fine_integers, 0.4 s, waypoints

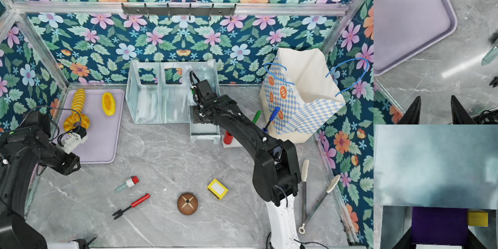R 499 -81 105, 49 4 -87, 6 -100 -2, 54. L 277 368 142, 15 -7 -99, -47 -88 -1, 39. Camera -5 -2 853, 53 -1 -85, 0 -100 1
49890,-8111,10515,-30045,-769,-7923,5442,27674,36768,14156,30106,-7447,2491,3896

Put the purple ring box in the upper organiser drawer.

51578,-7564,8714,-30188,-877,-7687,4278,27686,36729,14199,30143,-7465,2530,3996
